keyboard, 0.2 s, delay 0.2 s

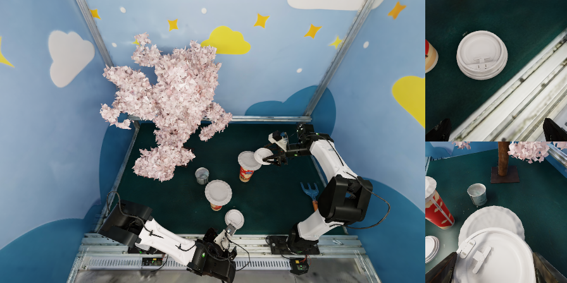R 253 650 465, -85 50 20, 26 6 96, 72. L 61 823 144, 46 72 51, 74 1 -67, 91. Camera 888, 1 77 64, 100 -1 0

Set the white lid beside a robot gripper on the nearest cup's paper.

R> a4 f1 s4 x6
